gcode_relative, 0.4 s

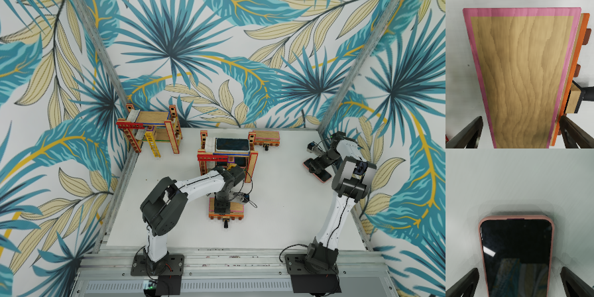R 456 -469 23, 15 10 -98, 54 -84 0, 93. L 234 50 50, 1 -1 -100, -100 3 -1, 85. Camera -114 65 896, 62 -2 -78, -1 -100 2

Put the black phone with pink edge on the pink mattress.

T1 G91 G1 X-0.7 Y1.1 Z-3.8 A0.1 B0.2 C0.0 S93.2
T2 G91 G1 X0.0 Y0.0 Z0.0 A0.0 B0.0 C0.0 S85.6
